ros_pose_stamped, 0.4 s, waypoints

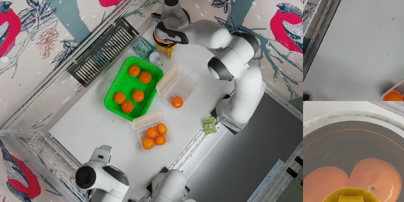R 599 -400 180, -1 0 -100, -92 -40 1, 17. L 299 396 452, 0 0 -100, 42 -91 1, 0. Camera 211 190 1523, 12 -14 -98, -74 -67 1
right_pose: {position: {x: 0.5988, y: -0.4003, z: 0.1797}, orientation: {x: 0.837, y: -0.547, z: -0.004, w: 0.000}}
right_gripper: {position: 0.0171}
left_pose: {position: {x: 0.2990, y: 0.3958, z: 0.4524}, orientation: {x: 0.977, y: 0.214, z: 0.002, w: 0.003}}
left_gripper: {position: 0.0000}

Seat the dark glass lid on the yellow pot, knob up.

right_pose: {position: {x: 0.6011, y: -0.4006, z: 0.1784}, orientation: {x: 0.840, y: -0.543, z: -0.001, w: 0.000}}
right_gripper: {position: 0.0101}
left_pose: {position: {x: 0.2987, y: 0.3959, z: 0.4525}, orientation: {x: 0.977, y: 0.214, z: 0.002, w: 0.002}}
